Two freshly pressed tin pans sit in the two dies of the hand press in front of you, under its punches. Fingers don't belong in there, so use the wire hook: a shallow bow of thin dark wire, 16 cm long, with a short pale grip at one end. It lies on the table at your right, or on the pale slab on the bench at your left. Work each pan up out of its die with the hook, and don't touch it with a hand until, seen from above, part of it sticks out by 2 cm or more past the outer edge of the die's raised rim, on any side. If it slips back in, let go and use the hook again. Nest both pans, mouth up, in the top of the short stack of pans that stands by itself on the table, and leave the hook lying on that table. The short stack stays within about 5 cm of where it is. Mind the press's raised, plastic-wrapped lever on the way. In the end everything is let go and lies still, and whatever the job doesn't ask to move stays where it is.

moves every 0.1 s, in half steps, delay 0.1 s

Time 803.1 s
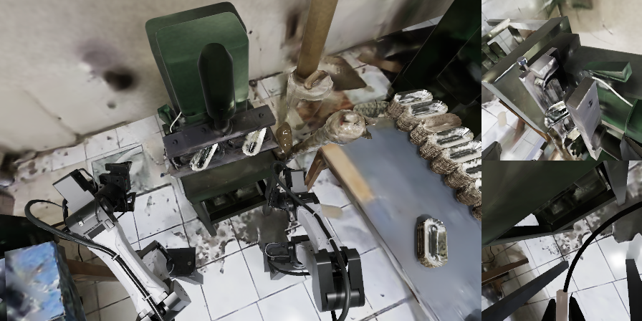C562 R530735336466587536589542483009 L420671331508566575505425565091

R663472531486548489492
R664470526486544489492
R667466522488540493492
R669464521490536494492
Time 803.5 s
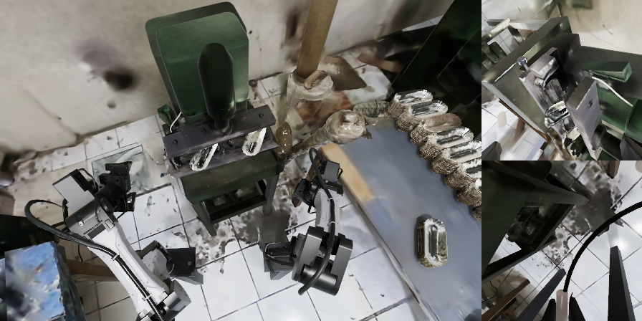C562 R556732339481592535579535450009 L420671331508566575505425565091

R672464522495528494492
R672466522496524493492
R671470525499518494492
R671474525502514495492
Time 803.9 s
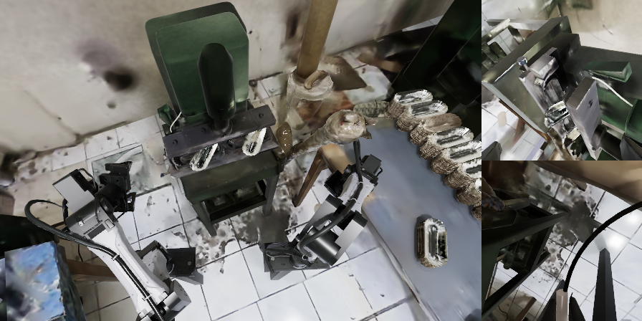C562 R584727342491594534567531432009 L420671331508566575505425565091

R669482530505510493492
R667488536508506494492
R643506537509502496492
R622522536511498495492
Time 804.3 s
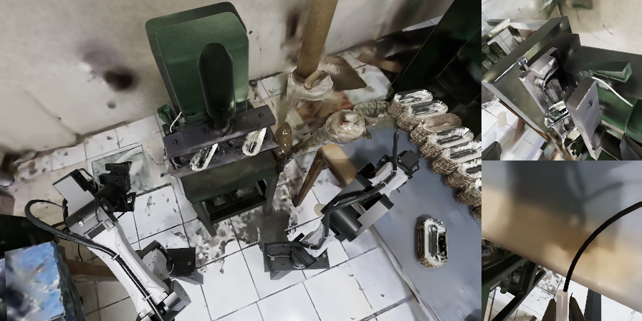C562 R611724347499593536562529427009 L420671331508566575505425565091

R577546525508496498492
R547558519509496500492
R522556509506496504492
R509552500504496507492
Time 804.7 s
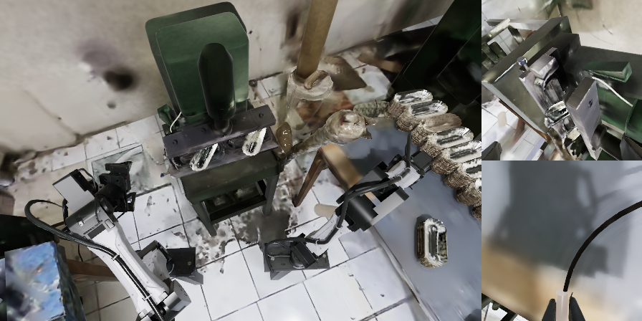C562 R624730352503592539563529428009 L420671331508566575505425565091

R498550492501498511492
R496544491500498509492
R496534491500498509492
R496528491500498509492
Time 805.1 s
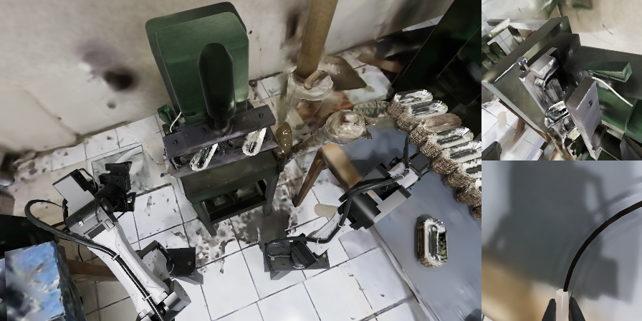C562 R625734353503592540564529429009 L420671331508566575505425565091

R498526492500498509492
R498524492500498509492
R498524492500498509492
R498524492502498508492
R497518495501500506492
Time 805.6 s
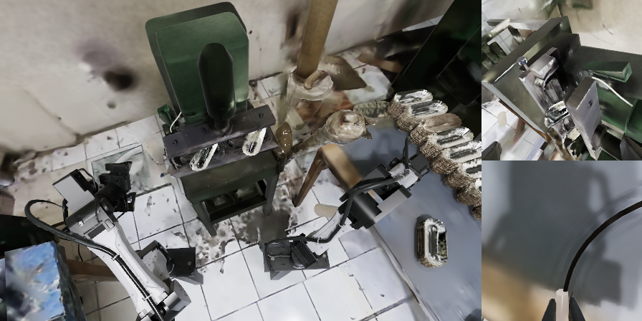C562 R625736352502592540564530429009 L420671331508566575505425565091

R498508496
hold
hold
hold
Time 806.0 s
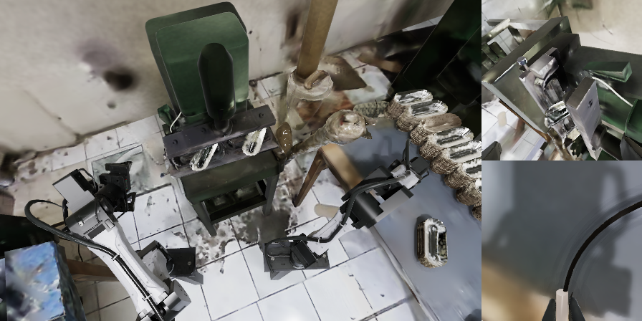C562 R624737352500592540563531429009 L420671331508566575505425565091

hold
hold
R500502500500500500516
R500502500500500500516
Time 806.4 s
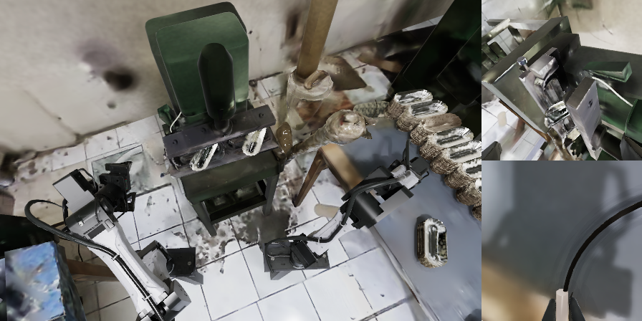C562 R624737352500591540563531429010 L420671331508566575505425565091

R500502500500500500512
hold
hold
hold
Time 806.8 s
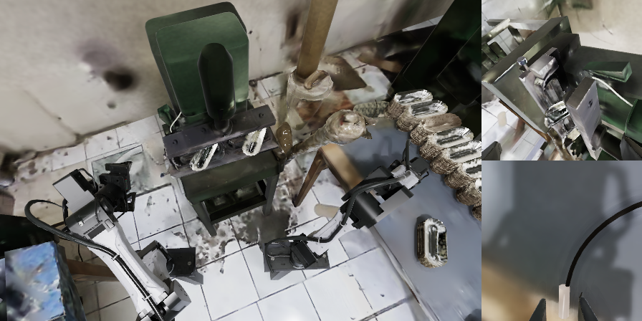C562 R624738351500591541563531429023 L420671331508566575505425565091

R498484492
R497468484
R478452469498486496500
R461436461499474489500
R422438456499448476527
R392452453499428467527
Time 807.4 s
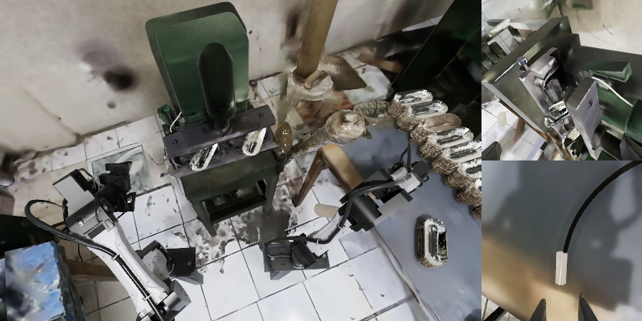C562 R619735345495593537567531432030 L420671331508566575505425565091

R363474454498408465513
R353486463499396462500
R353488479502390459500
R362486488506390457500
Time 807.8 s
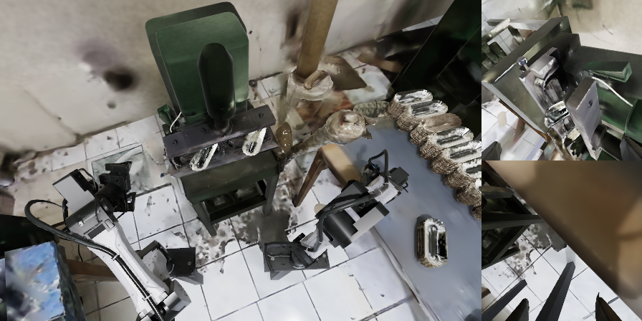C562 R596733337491593534592521467049 L420671331508566575505425565091

R375480504512390456500
R385478515515392459500
R394468530521396461500
R400462541525398461500
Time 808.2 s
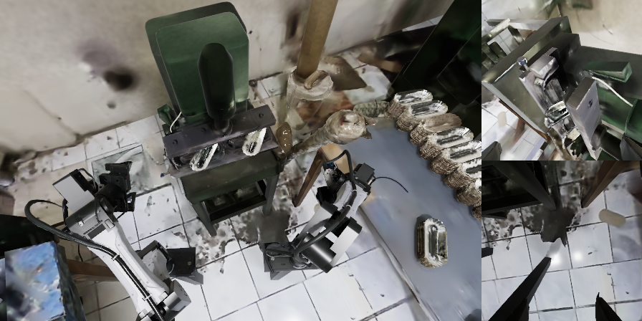C562 R573731338487593534597504525049 L420671331508566575505425565091

R400452551530400461500
R399444557532402462500
R392434562536404464500
R391420569540406464500
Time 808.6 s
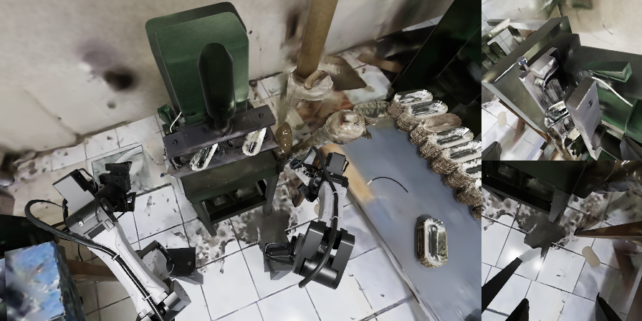C562 R554726346481590539569484571049 L420671331508566575505425565091

R384400577548410467500
R379388580554412469500
R377390567554420473500
R380394559551428477500
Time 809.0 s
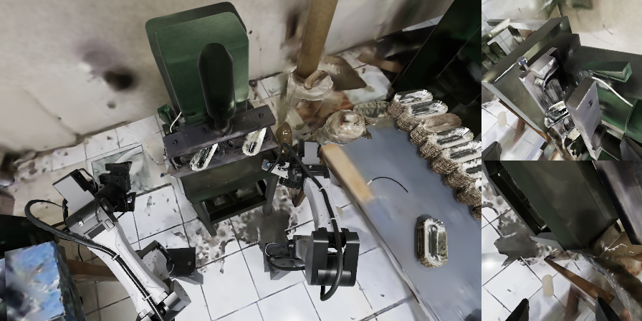C562 R534715356471584546523459589049 L420671331508566575505425565091

R399410543542442481500
R417424534535454485500
R453444523526474489500
R478456518519486493500
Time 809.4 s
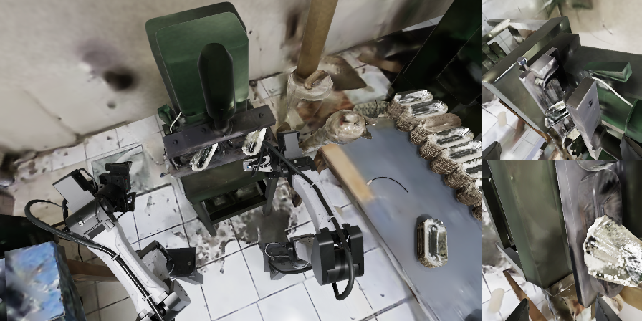C562 R517706361461578550491443582049 L420671331508566575505425565091

R491464513513496496500
R491464513512498496500
R491464513510500497500
R493464512511500499500
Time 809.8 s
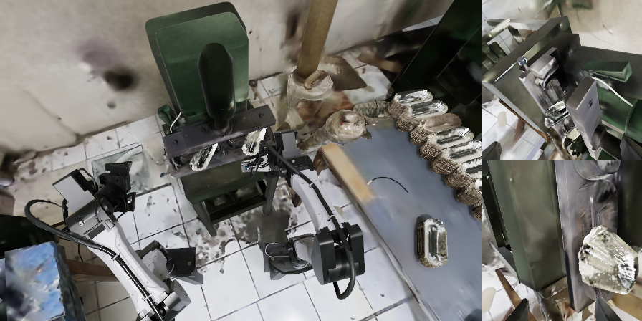C562 R516705362461577551487441580049 L420671331508566575505425565091

R495474509506500499500
R498488501
R498490501
R499496498
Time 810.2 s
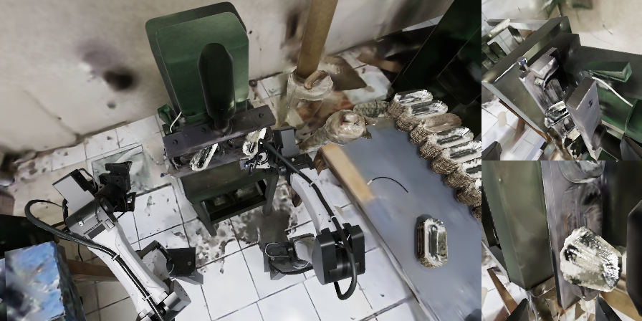C562 R515701364461575553486438577049 L420671331508566575505425565091

hold
hold
hold
R495506503503496501500
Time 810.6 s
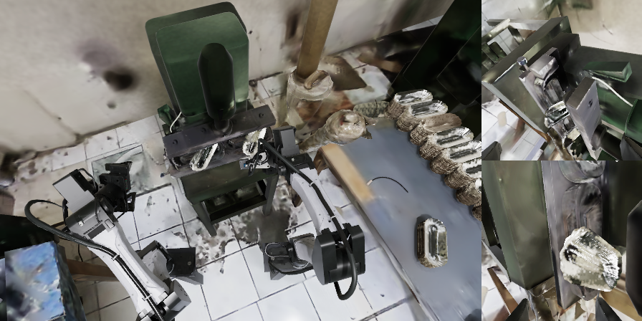C562 R515701363462575553486438577049 L420671331508566575505425565091

R490514507503490501500
R481526512504484500500
R473544513503478501500
R478546504498480501500
R480554496493482499500
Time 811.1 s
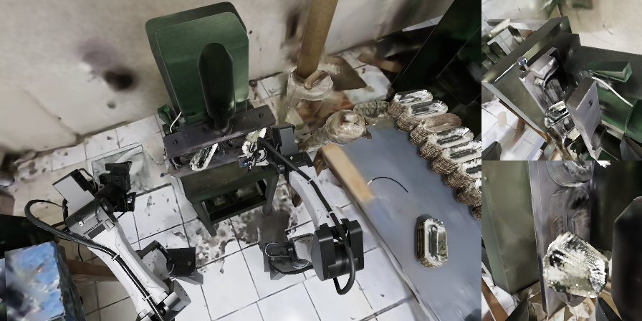C562 R513701368459572556482433573049 L420671331508566575505425565091

R480552496493486499500
R480552496494488501500
R484552495493490499500
R486550494491492500500
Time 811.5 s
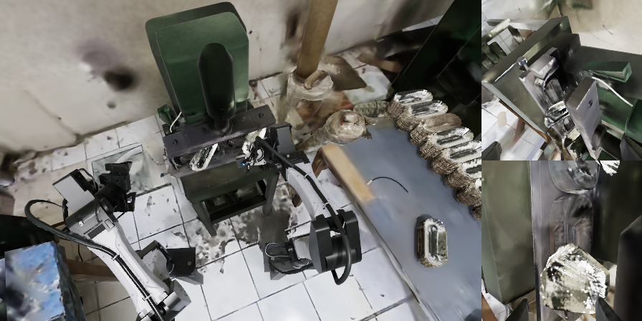C562 R511703370456571555478433571049 L420671331508566575505425565091

R487548495491494500500
R489544492491496500500
R490544494491496500500
R490544494491498500500
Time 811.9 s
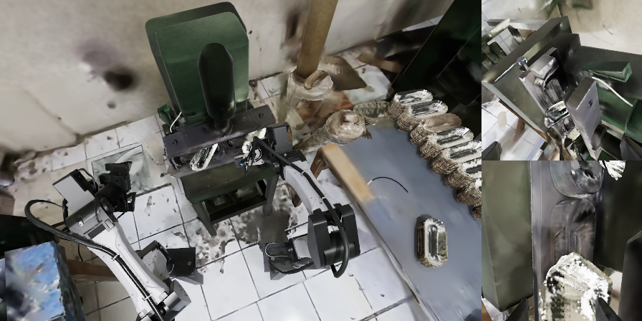C562 R509706371455572554477433570049 L420671331508566575505425565091

R494544492491498500500
R499538489491498500500
R503536487491500500500
R503536487491500500500
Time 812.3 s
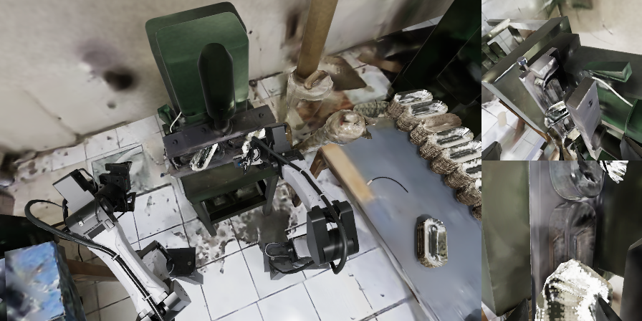C562 R508706372455571554476433570049 L420671331508566575505425565091

R503536487491500500460
R503536487491500500460
R501530488492500502471
R499516494495500503490
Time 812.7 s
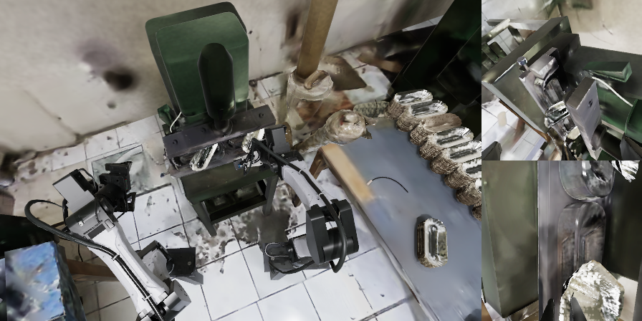C562 R508709371455573552476434571007 L420671331508566575505425565091

R500508496
R501506497
R501506497
R500506496
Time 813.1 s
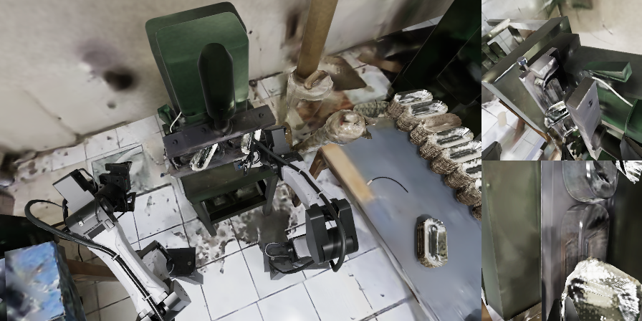C562 R508710370454573551476434572002 L420671331508566575505425565091

R500506496
R501506497
R501506497
R501506497
R501506497
R501506497
R501506497
R501506497
R501506497
R501506497
R501506497
R501504497
R502500495496500504498
R501496493494500510498
R502488490489500519498
R501480488488498526498
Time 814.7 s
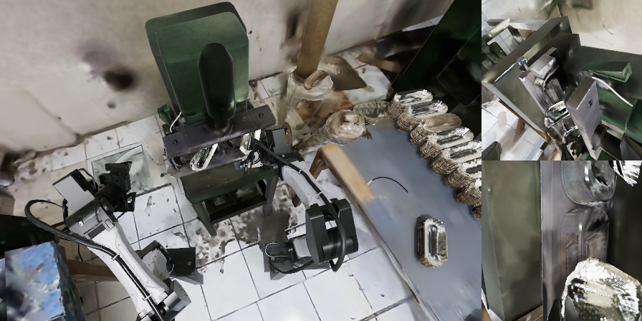C562 R507710370452572550478435573002 L420671331508566575505425565091

R499476489490498525498
R496472491492498524498
R496474496497498517498
R496476500499500512498
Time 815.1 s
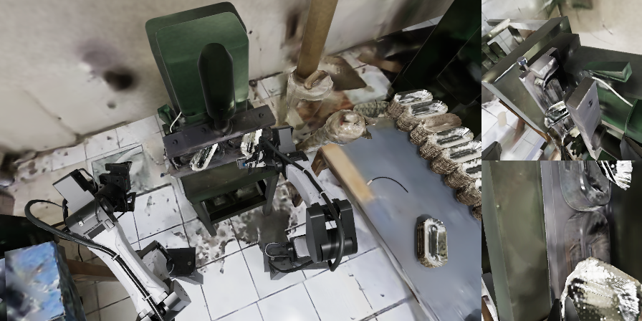C562 R508710368444570545485438577002 L420671331508566575505425565091

R498478501502500508498
R499480503
R499480503
R500480504
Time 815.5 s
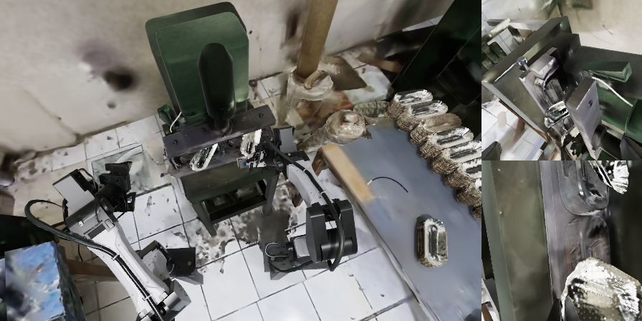C562 R508709367442569543487439578002 L420671331508566575505425565091

R500482504
R500482504
R500482504
R501482506
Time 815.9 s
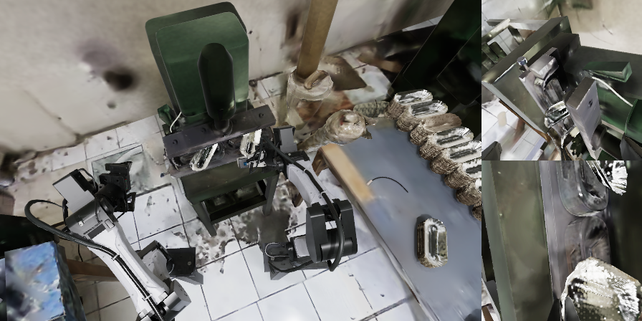C562 R507709367441568543487440579002 L420671331508566575505425565091

R501484506
R502484508506500499498
R502484508506500499498
R502484508506500499498
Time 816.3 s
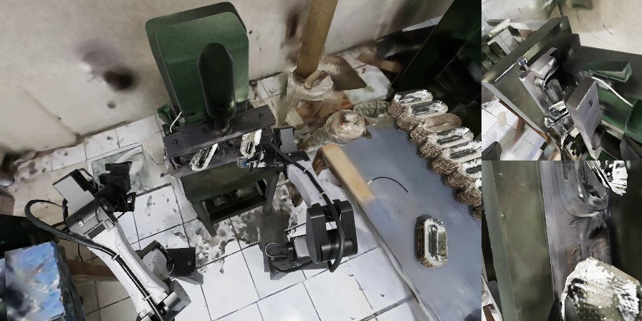C562 R507709367441569543488440579002 L420671331508566575505425565091

R500486509506500499498
R500486509506500499498
R499488507
R501492506
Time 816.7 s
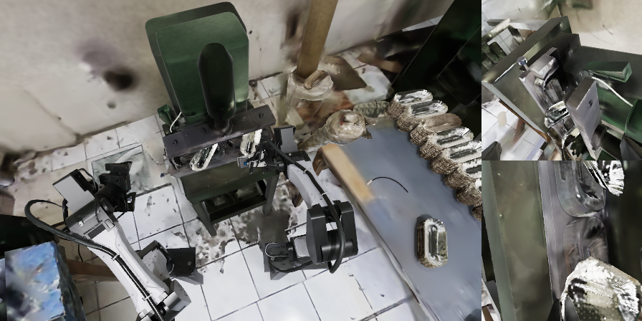C562 R508708367441568543488439579002 L420671331508566575505425565091

R500496504
hold
hold
hold
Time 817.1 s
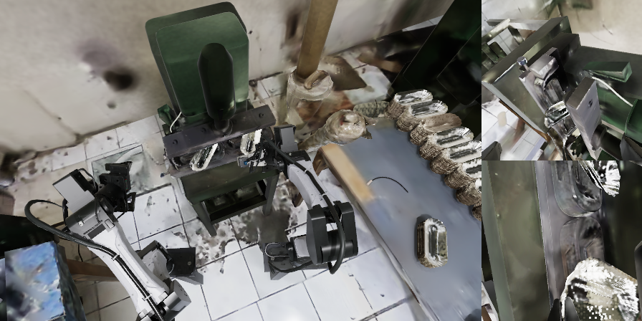C562 R508707367441568544488439578002 L420671331508566575505425565091

hold
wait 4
R503500487
R507500474
R514500451
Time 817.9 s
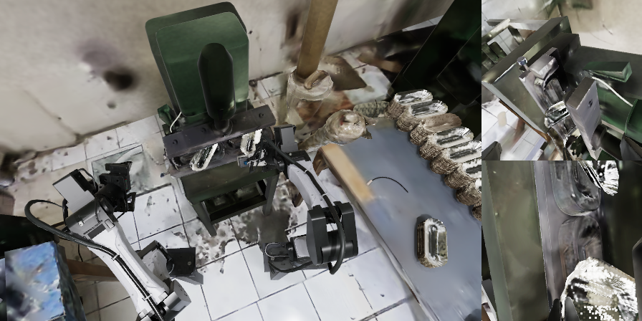C562 R508706368441567545488437577002 L420671331508566575505425565091

R521512429
R531528413488502499498
R534530412487504500499
R555540422478520500499
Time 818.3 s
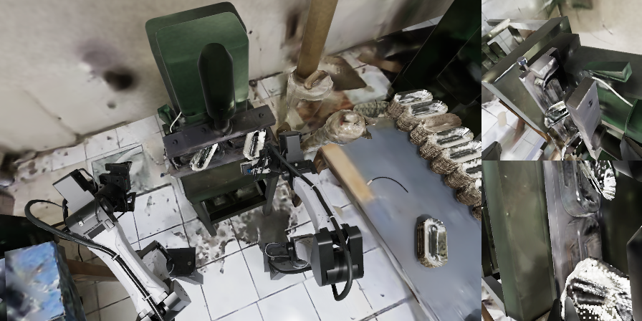C562 R511703359442566548488435575002 L420671331508566575505425565091

R573550431469534500499
R593564441458554501499
R605570446452568502499
R610570448448578503499
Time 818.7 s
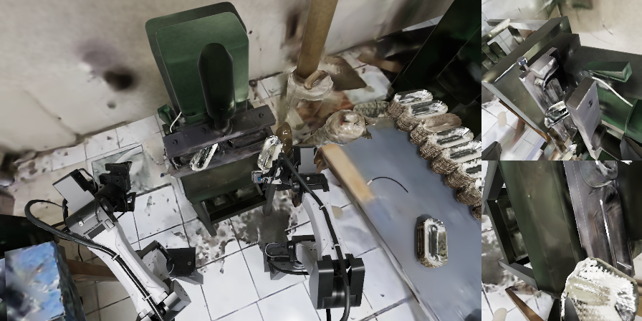C562 R524705350452572550503444583002 L420671331508566575505425565091

R612566447449582505499
R609560446452586506499
R606556443453588505499
R603550442458588505499
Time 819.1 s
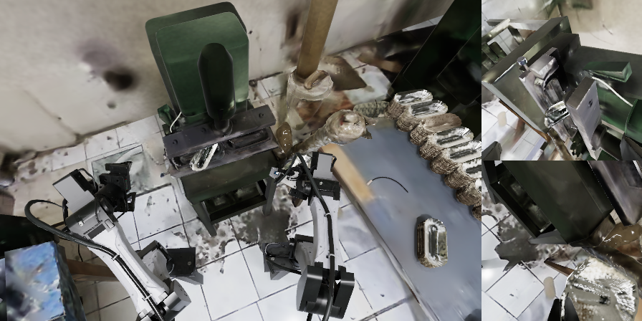C562 R542711344473582550539462584002 L420671331508566575505425565091

R603542442460590504499
R604530444463592502499
R603520447467592501499
R608506453470594499499
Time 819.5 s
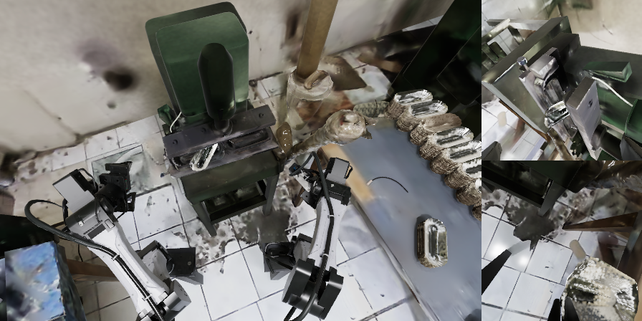C562 R559715336494590542574475563002 L420671331508566575505425565091

R611500454474594497499
R616494454476596496499
R617492451477596494499
R621488451480596492499
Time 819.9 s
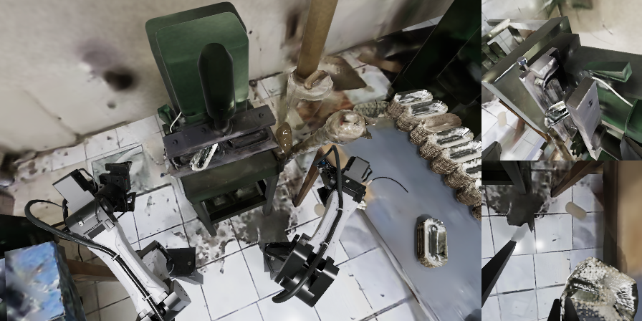C562 R577712331515594531594477524002 L420671331508566575505425565091

R623484451481596489499
R628480448482596486499
R631480449483598484499
R634480447486598480499
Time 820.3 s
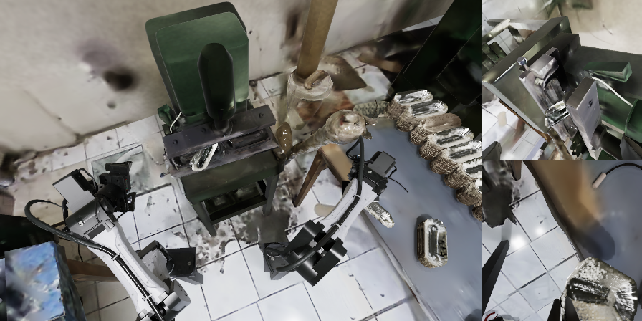C562 R598707326532594514594471481002 L420671331508566575505425565091

R637482448487598478499
R641482451488596475499
R643484452490596471499
R641490455490594467499
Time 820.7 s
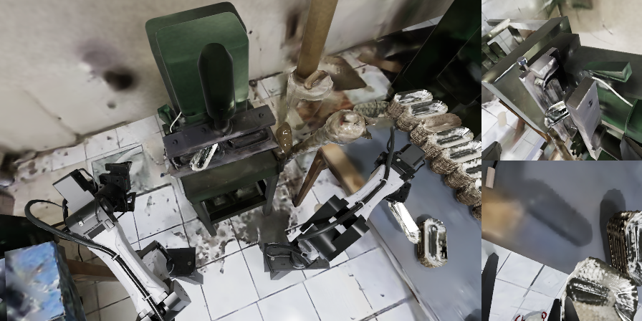C562 R621702321544589492571460443002 L420671331508566575505425565091

R637494457489594463499
R627502464488590461499
R617508467489588461499
R590512471489574463499
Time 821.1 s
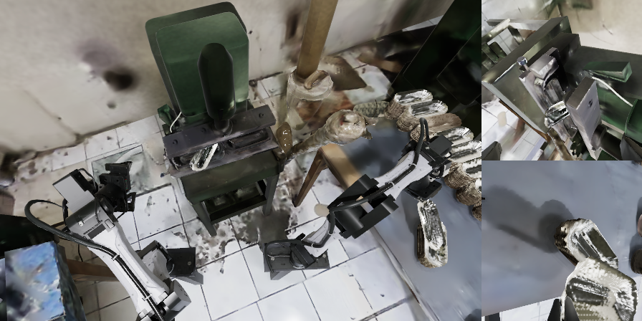C562 R644700319551580469534448421002 L420671331508566575505425565091

R571512476489564465499
R538510477490542476499
R519508480492528484499
R506508481492516493499
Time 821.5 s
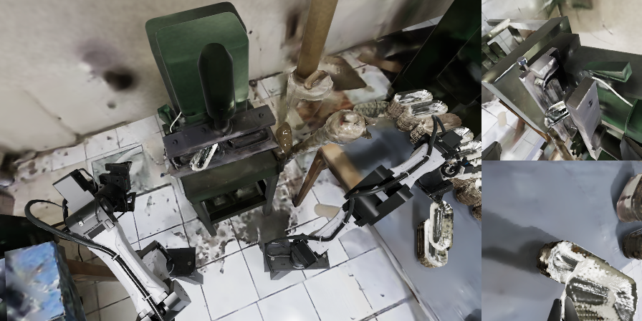C562 R655701318552572454504444417002 L420671331508566575505425565091

R504512485492512497499
R501520484491508500499
R500522487490506503499
R498520487490506503499
